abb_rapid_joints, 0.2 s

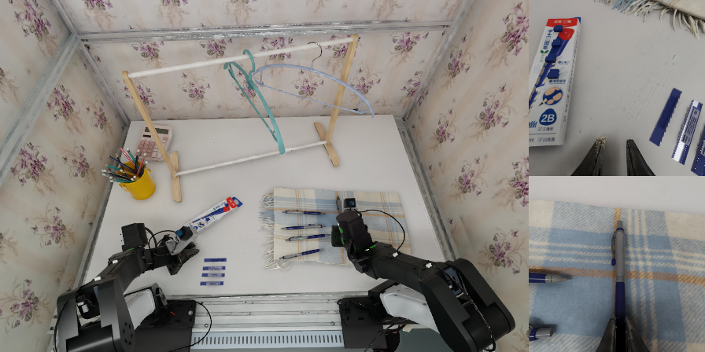R joints 25 68 10 9 19 18, 254 -244 27, 71 -2 -71, 0 -100 3, 9. L joints 17 64 10 -19 49 66, 183 228 31, 42 -66 -63, -84 -54 1, 21. Camera -129 -7 923, 54 1 -84, -1 -100 -2
T_ROB_R: MoveAbsJ [25.0,67.9,9.9,9.3,18.5,17.8], vmax, fine, tool0;
T_ROB_R: g_MoveTo 9.5;
T_ROB_L: MoveAbsJ [17.4,64.1,10.3,-19.3,49.1,66.5], vmax, fine, tool0;
T_ROB_L: g_MoveTo 20.9;

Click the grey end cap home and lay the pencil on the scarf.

T_ROB_R: MoveAbsJ [25.5,68.1,9.9,8.9,18.6,19.0], vmax, fine, tool0;
T_ROB_R: g_MoveTo 23.4;
T_ROB_L: g_MoveTo 21.9;
